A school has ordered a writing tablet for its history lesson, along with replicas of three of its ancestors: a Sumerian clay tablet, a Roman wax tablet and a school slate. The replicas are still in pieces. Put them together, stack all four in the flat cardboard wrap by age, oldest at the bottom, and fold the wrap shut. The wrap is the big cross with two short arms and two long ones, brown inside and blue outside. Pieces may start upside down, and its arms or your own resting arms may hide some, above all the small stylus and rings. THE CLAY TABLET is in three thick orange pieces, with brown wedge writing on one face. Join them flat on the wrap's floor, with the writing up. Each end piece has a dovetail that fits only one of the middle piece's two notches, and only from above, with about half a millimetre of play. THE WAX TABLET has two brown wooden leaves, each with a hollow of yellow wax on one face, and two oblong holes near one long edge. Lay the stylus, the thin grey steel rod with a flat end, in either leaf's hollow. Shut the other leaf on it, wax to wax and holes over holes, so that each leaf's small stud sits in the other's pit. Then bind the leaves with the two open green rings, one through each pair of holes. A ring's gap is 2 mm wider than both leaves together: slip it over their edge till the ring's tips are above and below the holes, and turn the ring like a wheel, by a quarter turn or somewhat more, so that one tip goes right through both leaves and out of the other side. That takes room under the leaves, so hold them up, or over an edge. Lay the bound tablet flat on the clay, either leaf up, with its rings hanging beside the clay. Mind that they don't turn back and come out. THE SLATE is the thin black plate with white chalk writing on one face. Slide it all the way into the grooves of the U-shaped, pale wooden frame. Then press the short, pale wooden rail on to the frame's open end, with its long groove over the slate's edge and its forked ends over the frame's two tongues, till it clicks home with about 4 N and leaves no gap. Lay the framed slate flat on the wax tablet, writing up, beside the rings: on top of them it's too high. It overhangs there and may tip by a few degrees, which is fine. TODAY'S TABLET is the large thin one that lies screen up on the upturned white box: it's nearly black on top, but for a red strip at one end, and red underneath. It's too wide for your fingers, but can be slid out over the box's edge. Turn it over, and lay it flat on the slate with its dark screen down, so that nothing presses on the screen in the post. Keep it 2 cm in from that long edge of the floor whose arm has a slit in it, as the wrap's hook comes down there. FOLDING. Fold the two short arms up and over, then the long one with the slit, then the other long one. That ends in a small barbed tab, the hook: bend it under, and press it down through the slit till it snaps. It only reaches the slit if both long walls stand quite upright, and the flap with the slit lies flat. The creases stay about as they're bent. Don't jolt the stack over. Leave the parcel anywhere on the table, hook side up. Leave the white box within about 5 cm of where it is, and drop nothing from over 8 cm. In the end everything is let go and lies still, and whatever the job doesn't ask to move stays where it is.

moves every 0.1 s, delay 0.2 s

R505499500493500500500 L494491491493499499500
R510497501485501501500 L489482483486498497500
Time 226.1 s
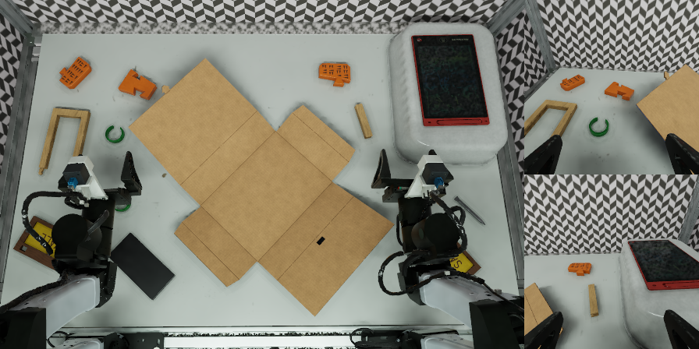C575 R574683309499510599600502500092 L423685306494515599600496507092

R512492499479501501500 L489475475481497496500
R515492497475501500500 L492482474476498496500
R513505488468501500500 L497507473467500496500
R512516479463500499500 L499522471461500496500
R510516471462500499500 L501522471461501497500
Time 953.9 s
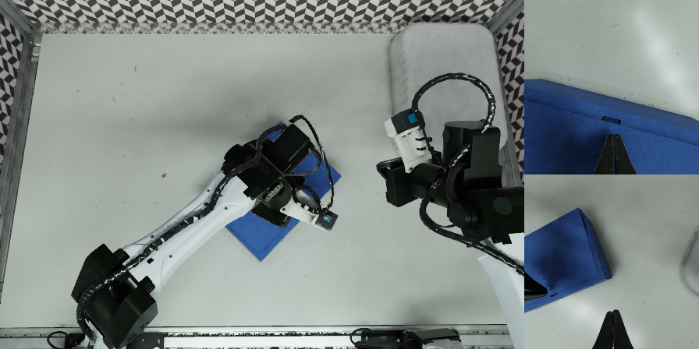C575 R555671297462582543589519541000 L518694279536592485452504413000

L502495507505499500500
L501495507504498500500
L501495507504498500500
L502495507504498499500
L502495507504499499500
R500500500500500500540 L499480506504499499514
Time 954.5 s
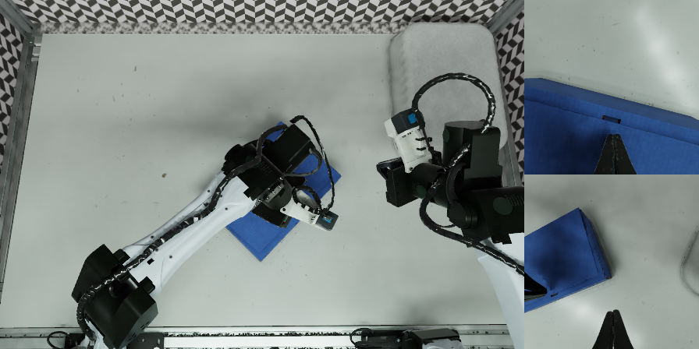C575 R555671297462582543589519541000 L518694279536592485452505412000

R500500500500500500540 L497465507504499499506
R501500500500500500540 L495456506504498499500
R500500499500500500540 L480461501503498499511
R500500499500500500540 L465471494501499501517
R500500499500500500526 L458476491501499501510
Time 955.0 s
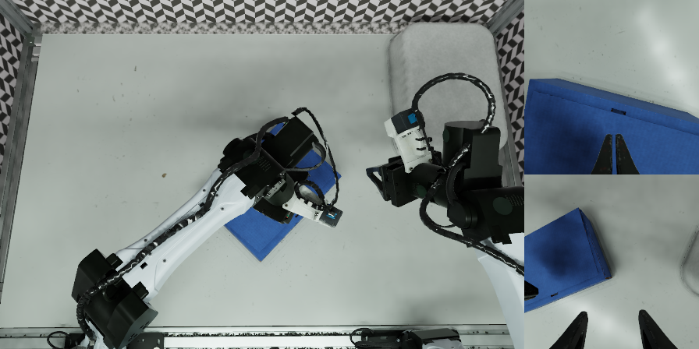C575 R555671297462582543589519541066 L518686280537592487452507412010

R500500500500501500510 L454476492502500500519
L455478490503500499518
L457481490503501499510
L457482489503501498519
L457483489503502498519
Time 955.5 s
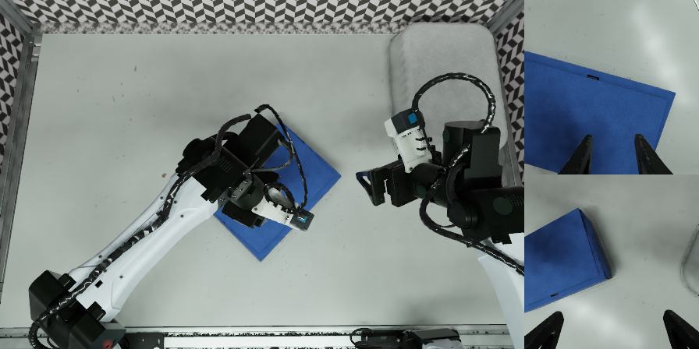C575 R555671297462582543589520541091 L502680276535593487454504411037

L458484489502502498510
L458484488502502498518
L459484487502502498518
L461486485501502498510
L473488488501503497500
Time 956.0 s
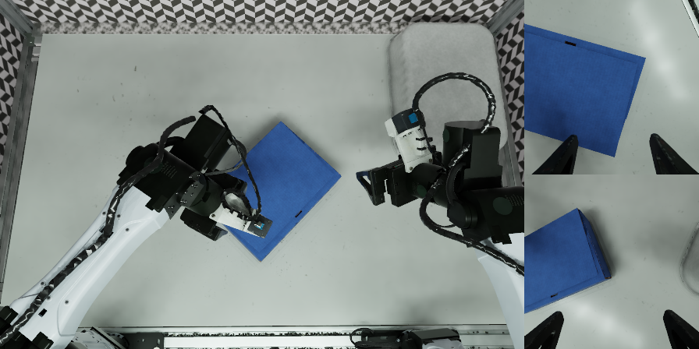C575 R555671297463582543589520540091 L485676274535593488455506411073

L477490488501503498519
L480492489501503498519
L479492489500502498510
L481491490
L485492490
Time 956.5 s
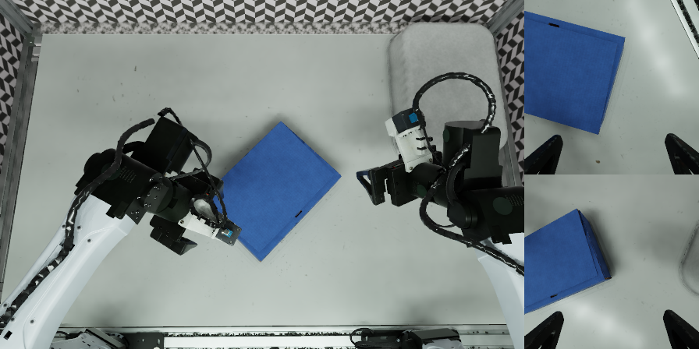C575 R555671297463582543589519540091 L475673271535593488454506412091

L487493490
L489493491
L489493491
L489493491
L490494491
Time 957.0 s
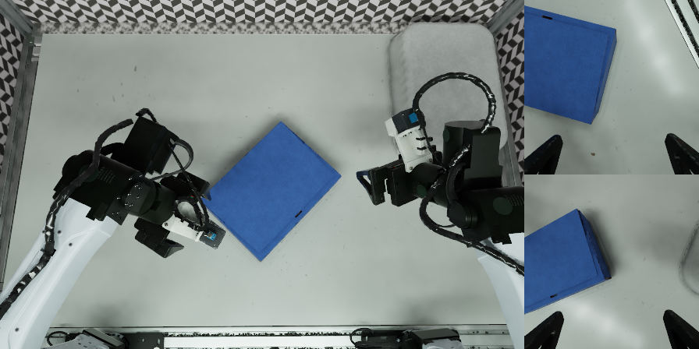C575 R555671297463582543589519540091 L471672270535593488453506412091

L492494492
L495495493
L497496494
L498496494
L498496494
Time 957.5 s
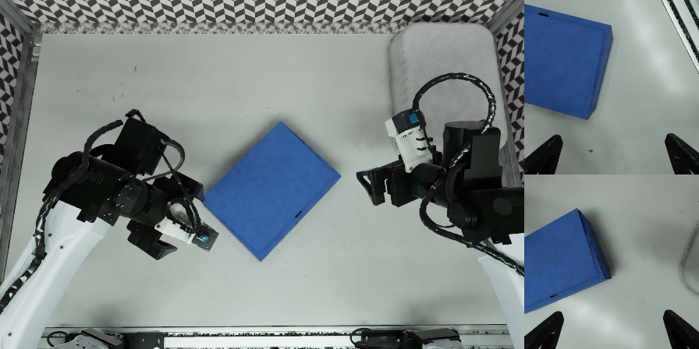C575 R555671297463582543589519540091 L469671269535593488453506412091

L498496494
L498496494
L498496494
L498496496
L499497498
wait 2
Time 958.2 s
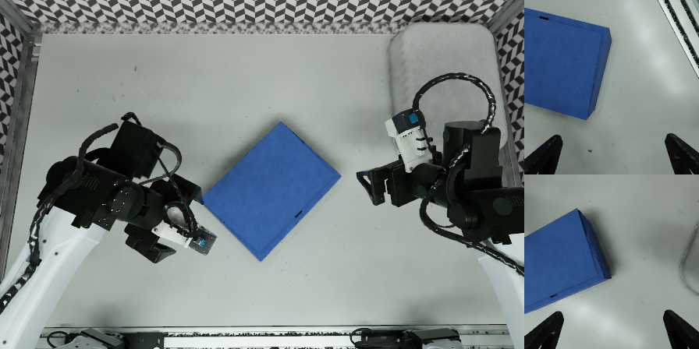C575 R555671297463582543589519540091 L469670268537592488453508412091

hold
hold
hold
hold
hold
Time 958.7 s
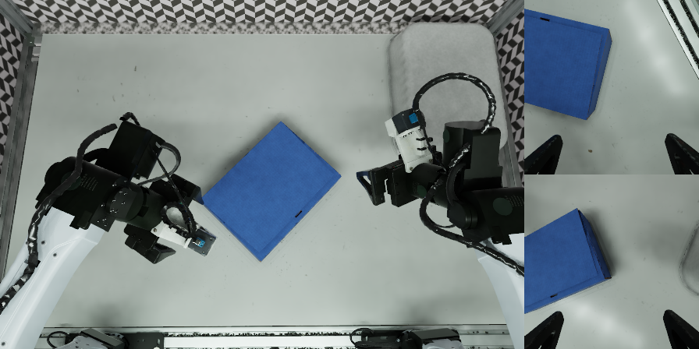C575 R555671297463582543589519540091 L469670268537592488453508412091

hold
hold
hold
hold
hold
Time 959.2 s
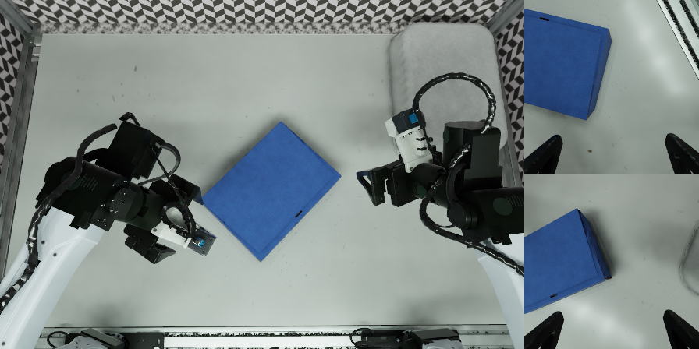C575 R555671297463582543589519540091 L469670268537592488453507412091

hold
hold
hold
hold
hold
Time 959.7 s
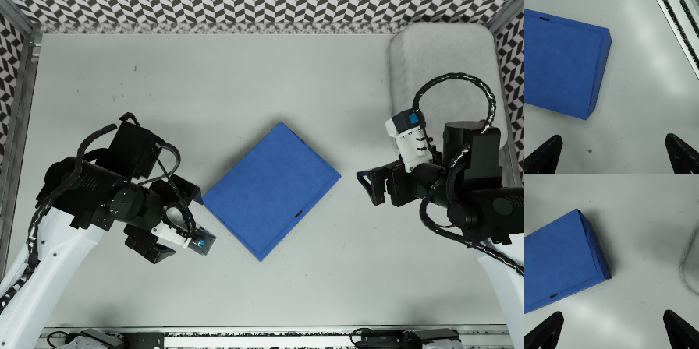C575 R555671297463582543589519540091 L469670268537592488453507412091

done
